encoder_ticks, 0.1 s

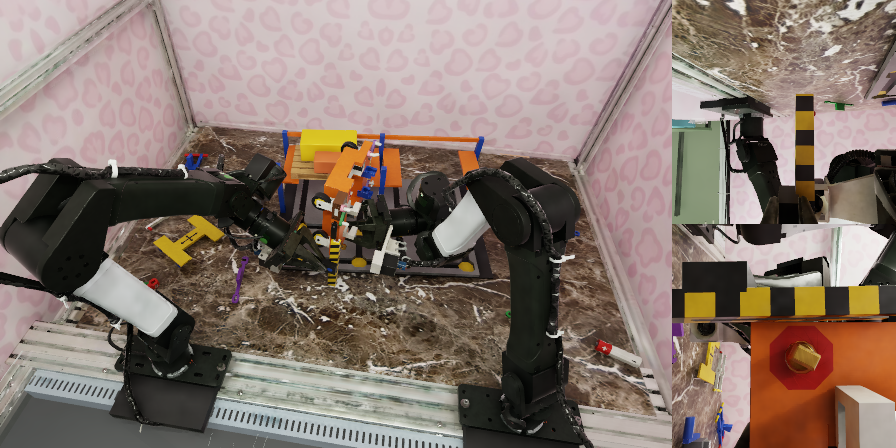R joints 31 118 46 80 -76 -87, 243 38 164, -31 95 5, -3 -6 100, 31. L joints -26 74 42 -30 53 -117, 171 62 135, -14 -82 -55, 98 -19 4, 12. Camera -278 -32 746, 67 10 -74, 15 -99 0
2396,3386,2569,2955,1186,1055,31,1749,2888,2523,1702,2647,720,12

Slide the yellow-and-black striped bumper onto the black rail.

2396,3386,2569,2954,1186,1055,0,1756,2899,2510,1717,2652,726,0
